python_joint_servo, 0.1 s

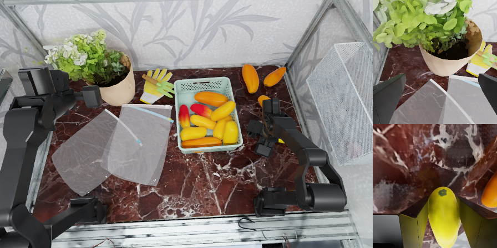R joints -5 85 43 -32 17 -69, 277 -379 35, 23 -32 -92, 84 -41 35, 30. L joints 1 70 74 -44 0 -1, 353 312 285, 76 2 -65, 3 -100 1, 86. Camera -40 -22 834, 43 -1 -90, -4 -100 0
right.servo_j([-0.079, 1.488, 0.750, -0.562, 0.302, -1.209])
right.gripper.move(0.030)
left.servo_j([0.014, 1.224, 1.298, -0.776, -0.008, -0.019])
left.gripper.move(0.086)

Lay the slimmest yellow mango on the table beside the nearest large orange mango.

right.servo_j([-0.079, 1.502, 0.745, -0.552, 0.303, -1.209])
right.gripper.move(0.057)
